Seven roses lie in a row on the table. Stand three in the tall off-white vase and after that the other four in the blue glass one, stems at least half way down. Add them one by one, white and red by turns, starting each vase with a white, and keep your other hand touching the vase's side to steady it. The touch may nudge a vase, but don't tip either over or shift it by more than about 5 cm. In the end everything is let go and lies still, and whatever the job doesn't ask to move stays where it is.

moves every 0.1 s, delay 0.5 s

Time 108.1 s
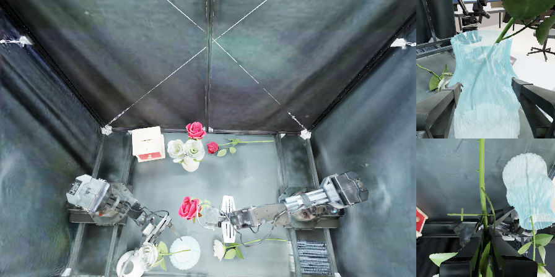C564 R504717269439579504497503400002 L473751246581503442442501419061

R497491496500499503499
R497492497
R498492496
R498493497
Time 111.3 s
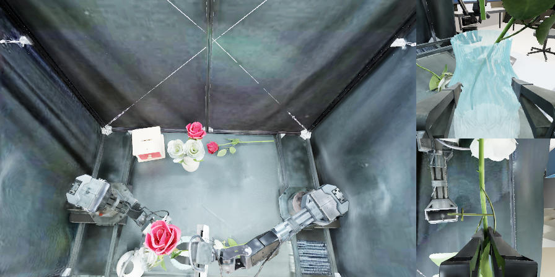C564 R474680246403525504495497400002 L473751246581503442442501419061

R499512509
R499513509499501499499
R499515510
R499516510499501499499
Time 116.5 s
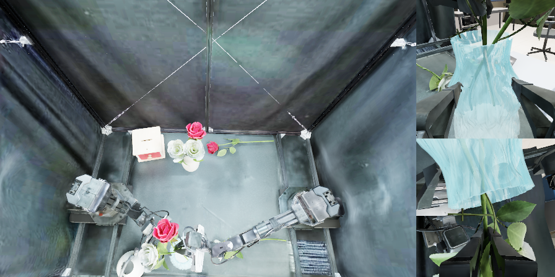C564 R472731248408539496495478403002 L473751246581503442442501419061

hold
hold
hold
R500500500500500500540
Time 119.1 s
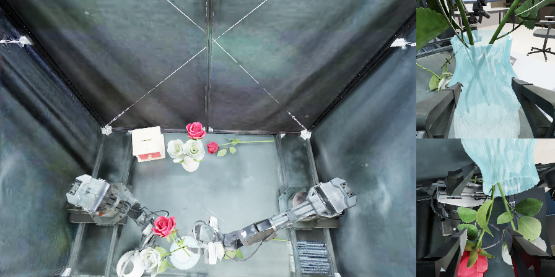C564 R486724255413550498496489401043 L473751246581503442442501419061

R500494499
R498497498
R497495498
R497495499
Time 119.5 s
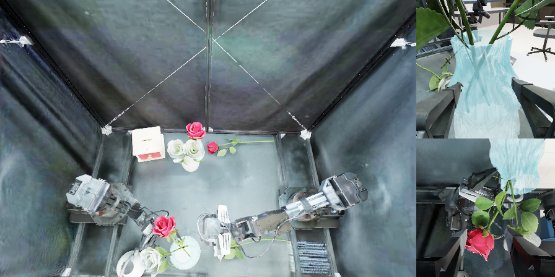C564 R497710263424565498504502400043 L473751246581503442442501419061

R497497499
R498498500
hold
hold
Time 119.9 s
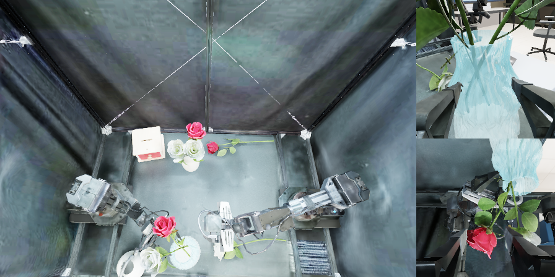C564 R498709264426567497505501400043 L473751246581503442442501419061

hold
hold
R500502500
R500502500
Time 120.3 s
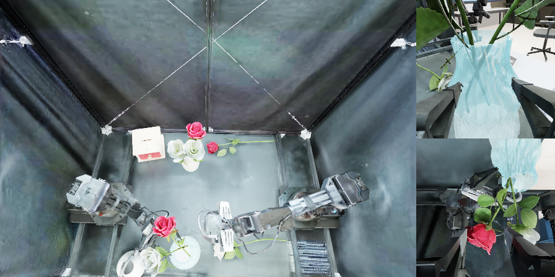C564 R498707264425567496505500400043 L473751246581503442442501419061

R499502499
R500502500
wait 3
R506526493501499492500
R529587477503495471500
R569654465506491446500
R561619470505492457500
R589617474506491451500
R609609482507492447500
R586578488506494460500
R563543492504495473500
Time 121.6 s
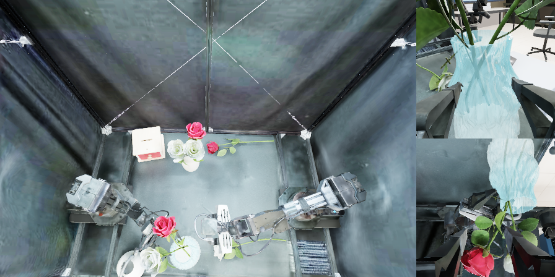C564 R502725261440580496508501400043 L473751246581503442442501419061

R534520498502498486500
R521511501501499492500
R512504500500499496500
R510503500500499497500
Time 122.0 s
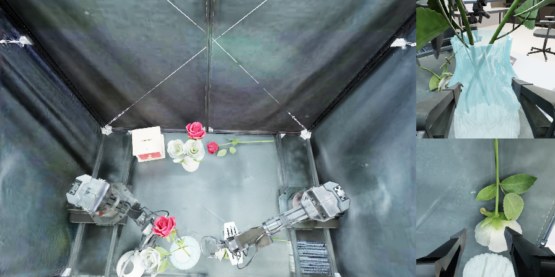C564 R531766252495600500519501402043 L473751246581503442442501419061

R509503500501499497500
R508503500
R506502500
R505501499
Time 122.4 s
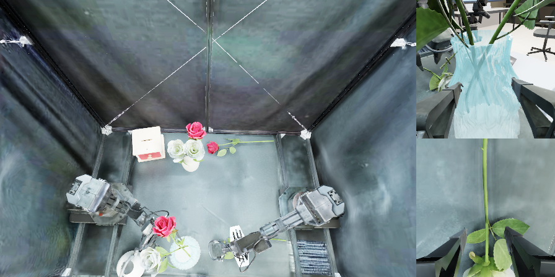C564 R541773251510599502521500402043 L473751246581503442442501419061

R503501500
hold
hold
hold
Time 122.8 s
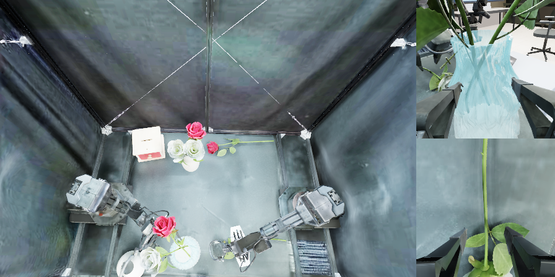C564 R542774251512599503521500402043 L473751246581503442442501419061

hold
R500506500
R501512501
R501516500
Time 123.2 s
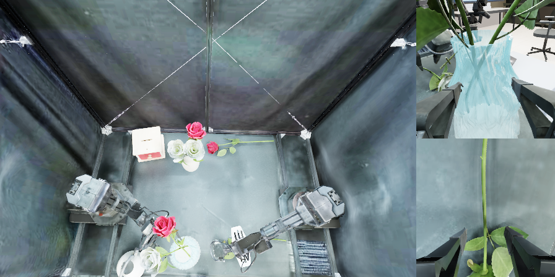C564 R543774251513599503522500402043 L473751246581503442442501419061

R502517501
R502516500
R501509500500500500484
R501505500500500500484
R500501500500500500491
hold
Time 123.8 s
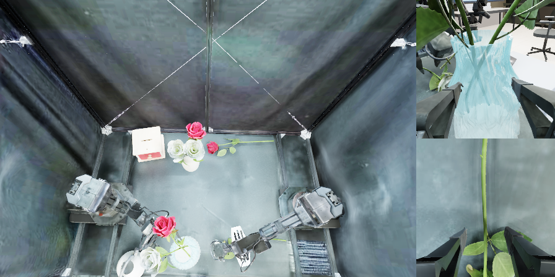C564 R543779252513599503522500402043 L473751246581503442442501419061

hold
hold
R500501500500500500472
R501501500500500500472
